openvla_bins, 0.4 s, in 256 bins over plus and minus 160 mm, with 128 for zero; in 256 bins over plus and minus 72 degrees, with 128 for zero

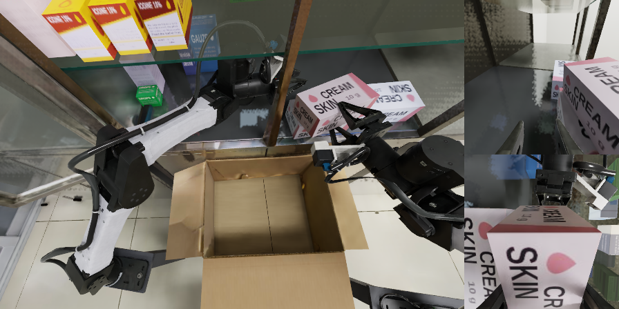R 246 -87 429, -39 -77 50, -11 -50 -86, 65. L 175 -202 487, 98 -19 12, 22 87 -43, 30. Camera 600, -7 -42 -90

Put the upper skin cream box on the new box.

127 125 121 127 128 128 162 128 128 128 128 128 128 83
